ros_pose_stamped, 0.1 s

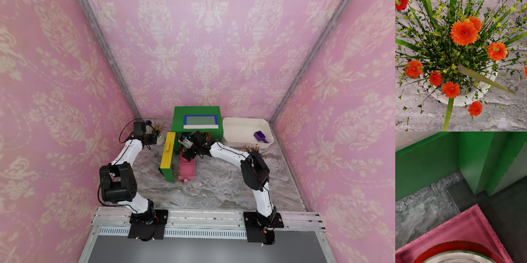R 361 121 114, 31 57 -76, 88 -47 0, 88. L 431 356 149, 64 0 -77, 1 -100 0, 49. Camera -100 40 889, 63 2 -78, 2 -100 0
right_pose: {position: {x: 0.3606, y: 0.1209, z: 0.1137}, orientation: {x: -0.805, y: -0.482, z: -0.298, w: 0.176}}
right_gripper: {position: 0.0877}
left_pose: {position: {x: 0.4311, y: 0.3563, z: 0.1491}, orientation: {x: 0.941, y: 0.003, z: 0.338, w: 0.001}}
left_gripper: {position: 0.0493}

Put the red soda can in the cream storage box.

right_pose: {position: {x: 0.3607, y: 0.1209, z: 0.1133}, orientation: {x: -0.805, y: -0.482, z: -0.298, w: 0.176}}
right_gripper: {position: 0.0840}
left_pose: {position: {x: 0.4312, y: 0.3564, z: 0.1489}, orientation: {x: 0.941, y: 0.003, z: 0.338, w: 0.001}}
left_gripper: {position: 0.0497}
